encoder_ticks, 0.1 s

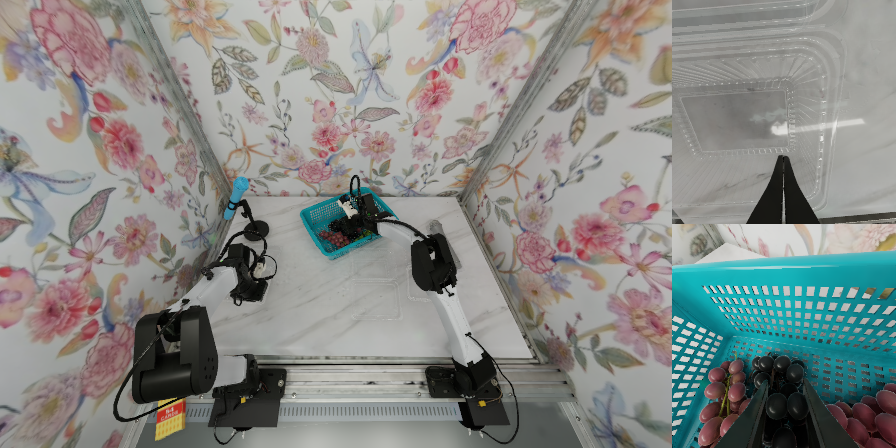R joints 26 148 122 -17 -18 -4, 575 32 50, 50 59 -64, 66 -74 -16, 33. L joints 8 82 46 -45 2 16, 246 333 38, 13 -2 -99, -14 -99 0, 0. Camera -58 59 797, 64 0 -77, 0 -100 0
2342,3727,3433,1860,1847,2000,33,2144,2981,2573,1537,2072,2233,0

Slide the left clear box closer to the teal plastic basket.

2342,3721,3428,1858,1849,1998,28,2137,2976,2571,1536,2072,2228,0
